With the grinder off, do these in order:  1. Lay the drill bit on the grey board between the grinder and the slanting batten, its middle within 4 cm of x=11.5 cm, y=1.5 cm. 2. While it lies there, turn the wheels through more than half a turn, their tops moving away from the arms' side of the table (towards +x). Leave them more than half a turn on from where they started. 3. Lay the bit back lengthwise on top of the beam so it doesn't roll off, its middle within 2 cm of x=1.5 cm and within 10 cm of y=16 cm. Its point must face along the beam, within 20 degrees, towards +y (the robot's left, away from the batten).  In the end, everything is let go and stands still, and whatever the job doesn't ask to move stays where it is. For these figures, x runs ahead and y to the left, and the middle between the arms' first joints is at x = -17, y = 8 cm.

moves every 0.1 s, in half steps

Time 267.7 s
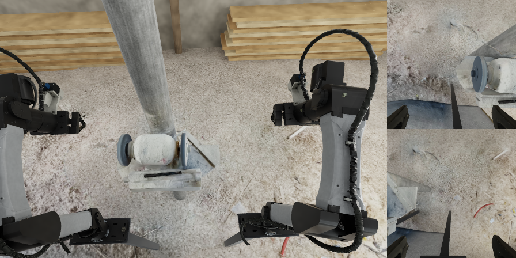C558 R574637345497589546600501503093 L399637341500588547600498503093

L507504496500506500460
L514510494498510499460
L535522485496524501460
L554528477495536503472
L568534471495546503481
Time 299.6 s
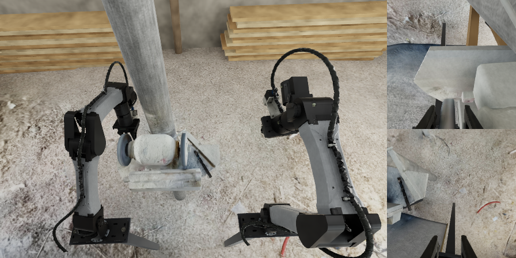C558 R560653342489593535598505517026 L428702363502594467600496496033

R461538498 L497486503
R461536500500496500500 L497480510508500500500
R457542497500494500500 L497468520516500500500
R444554493496490501500 L495458532523498500500
R460540495498494501500 L495458532523498500500
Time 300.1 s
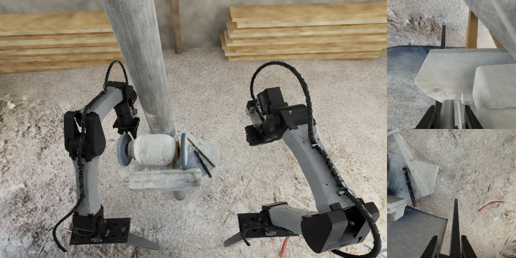C558 R549663340486595529597506525026 L428701365502595469600496496033

R461540498498494501500 L489440532529498500500
R455546498496494499500 L483428531535498501500
R442562492492490500500 L477416531539498502500
R457550497494494498500 L478432521531498502500
R461550500494494498500 L470436510528498504500
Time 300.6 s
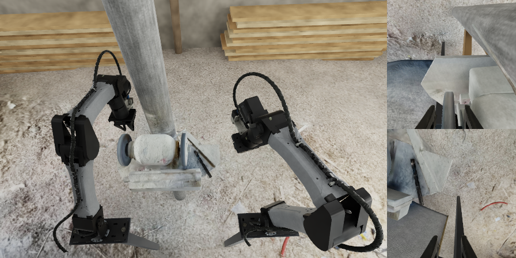C558 R540672338484596523594508532026 L427691370505599486600494496033

R454552500494494500500 L463438500528498504500
R443564495492490500500 L455426496532498505500
R457554497492492498500 L462432502530500504500
R457552497494492498500 L459432497531500507500
R451552497494492500500 L452442485529500508500
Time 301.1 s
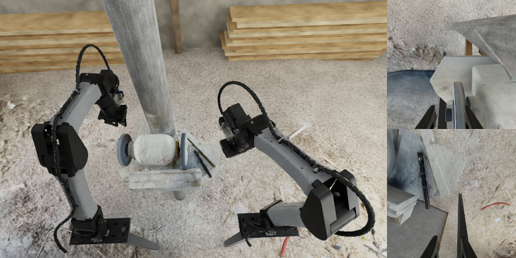C558 R531682337483597518592509539026 L421680368506600500600494496033

R442566492492488500500 L443444474529500508500
R457552492492492498500 L452448485525500507500
R457554497494494500500 L450448484527500507500
R453556497496496501500 L448454477526502509500
R449566496494494500500 L443458468525500509500
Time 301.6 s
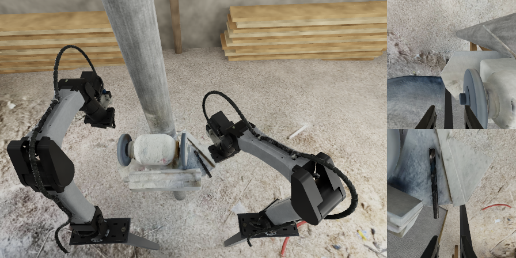C558 R521693336483598512589509545026 L413673361504599511600496497033

R464550494494496500500 L453460481523500508500
R471542500 L469466493521502508500
R475536501 L478480498514502508500
R473542499 L478486496511502507500
R478542496 L478484496511500507500
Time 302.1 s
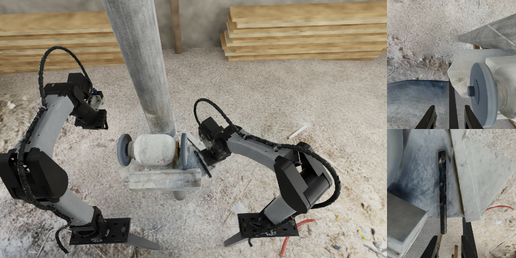C558 R515701336483598511588510547026 L409669359503599516600497496033

R484534498 L478480496513498506500
R488528497 L482482497513498506500
R491526495 L484484500513498506500
R491526493 L487486503511500505500
R493528494 L489488503509500505500
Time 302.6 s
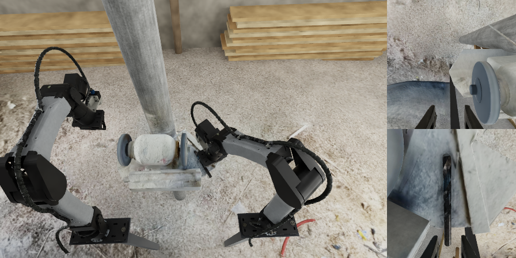C558 R512704337482598511588511547026 L407668358503598518600498496033

R493528494 L489488503509500505500
R498524493 L489488503509498505500
R500518492 L489488503509498505500
R503514490 L489488503509498507500
R505512491 L489488503509498507500
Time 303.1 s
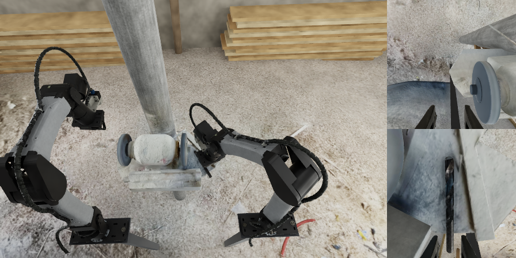C558 R511706338481598512588511546026 L407668358503598518600498496033

R505512489 L489488503509498505500
R507512489495500495500 L489488503509498505500
R507514489497500495500 L489488503509498505500
R507512489497500495500 L489488503509498505500
R505512489495500495500 L489488503509498505500
R505512489495500495500 L489488503509498505500
R505512489495502496500 L491488504509498505500
R507510489 L493492502507500504500
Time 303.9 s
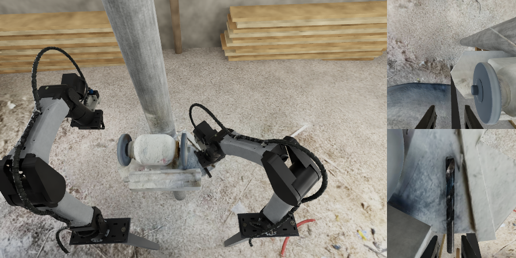C558 R510706337481598511588511546026 L406667358502598521600499496033

R507510489 L495496503
R507510491
R507510491
R507510491
R507510491
R507510491
R507510491
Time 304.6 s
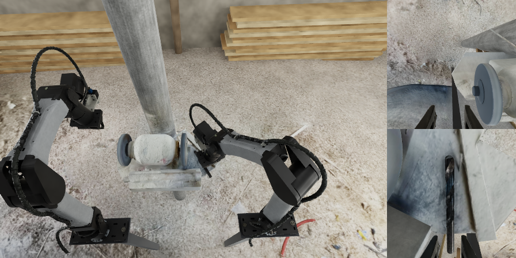C558 R511707337481598511588512546026 L406667358501597522600500496033

R507508491
R507506491
R504504493
R504502495
R501502496
R501502496
R501502496
R501502496
R501502496
R501502496
hold
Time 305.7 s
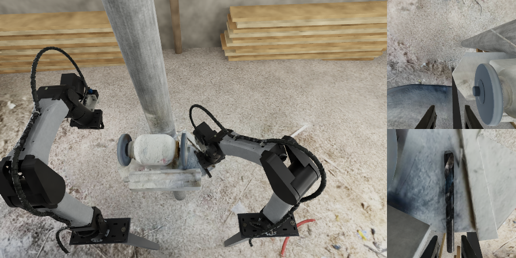C558 R511708336482598510588511546026 L406667358501597522600500496033

hold
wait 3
R497516503
R494528507
R492534508
R491520510
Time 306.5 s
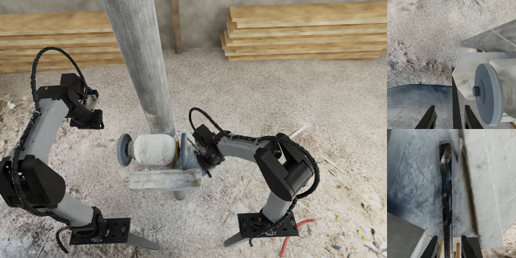C558 R512712335485599507589511545026 L406667358501597522600500496033

R488512513505498504500
R486510515507500504500
R488514513505500504500
R489516511
R490514514
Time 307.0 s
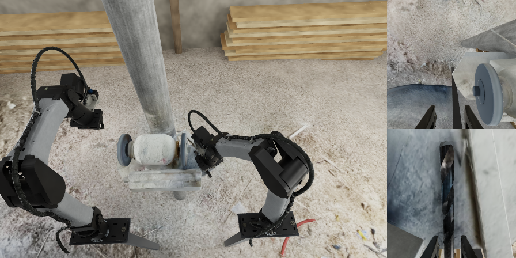C558 R510715336484598508588511546026 L406667358501597522600500496033

R490514514
R491510512
R493504511
R493500511
R493500509
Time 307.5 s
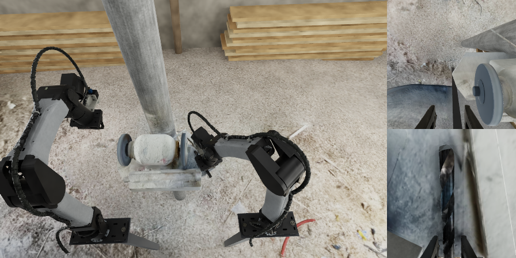C558 R510717337484598508588511546026 L406667358501597522600500496033

R495500509
R496500507
R496500507
R496500507
R496500507
R496500507
R496500505
R496500505
R499500504
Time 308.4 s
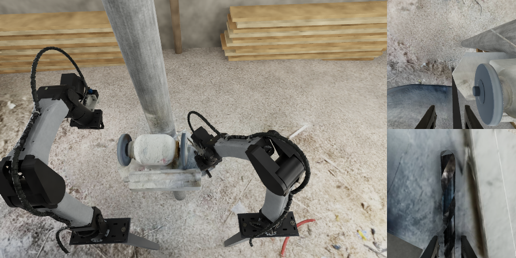C558 R509717337483598509588511546026 L406667358501597522600500496033

hold
hold
R499500502500500500474
R499500502500500500474
R499500502500500500489
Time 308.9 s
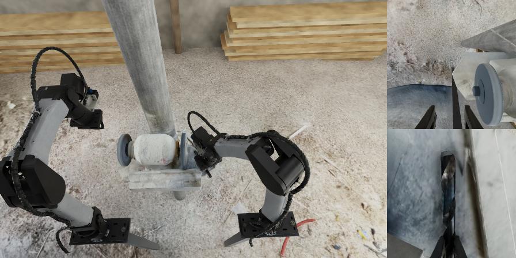C558 R509717338483598509588511546012 L406667358501597522600500496033

R499500502500500500489
R499500502500500500489
R502492501
R502484501
R509460496502498501490
R515438492
R527408476503490505490
R535382470508482508490
R543378458509470511490
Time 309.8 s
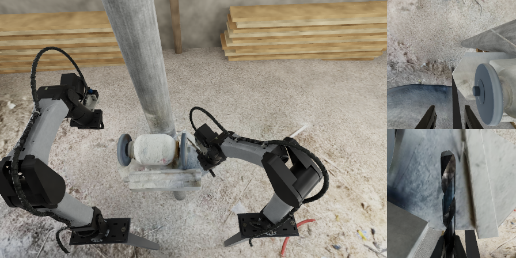C558 R513706334481598511586511550012 L406667358501597522600500496033

R551390442506462508490
R539422434503454503490
R524444436503450497490
R506462441504446493490
R496468445507444491490
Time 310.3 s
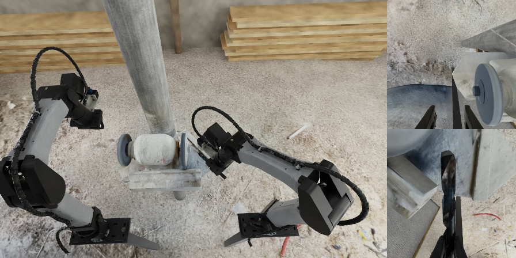C558 R518694325480598509570509571012 L406667358501597522600500496033

R490466452510442494490
R490460460516444496490
R489458466519444499490
R488456468519444499490
R467458476519446499490
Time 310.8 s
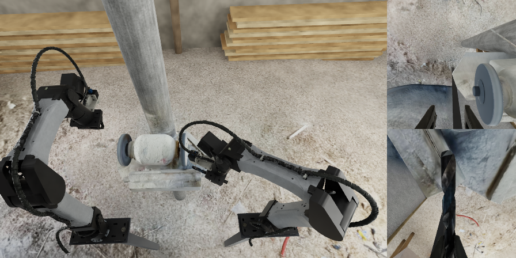C558 R516691316482598507542502591012 L406667358501597522600500496033

R448458484518446501490
R423458500516452502490
R412464511514458504490
R408468516512464503490
R406472516511468505490
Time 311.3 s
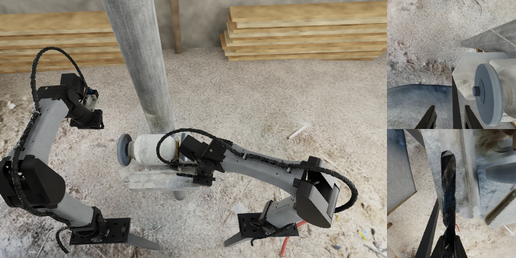C558 R501688315482598507514496599012 L406667358501597522600500496033

R404472517508470508490
R402472519508472508490
R427474515506480508490
R428482513504484509490
R426490513500488508490
